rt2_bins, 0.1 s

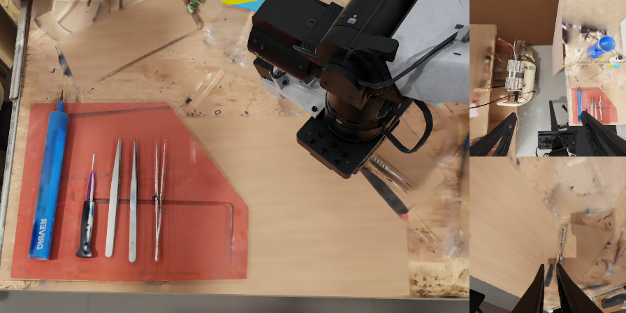R 221 -64 29, -4 -1 -100, 76 -65 -2, 20. L 273 442 306, 48 0 -88, -1 -100 0, 95. Camera 0 8 702, 30 7 -95, 2 -100 -7

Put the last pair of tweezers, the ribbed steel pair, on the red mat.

0 128 128 129 128 128 128 199 128 128 128 128 128 128 0
